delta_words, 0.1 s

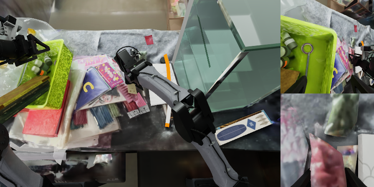R -12 755 418, 6 88 48, 99 -11 7, 53. L -367 541 397, 44 77 47, 85 -53 6, 75. Camera 773, 0 92 40, 100 0 0

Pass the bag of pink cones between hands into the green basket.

R right 3 up 26 away 21 tipaway 4 tipleft 2 close 23 L right 48 up 12 near 7 tipnear 1 ccw 2 tipright 9 open 1
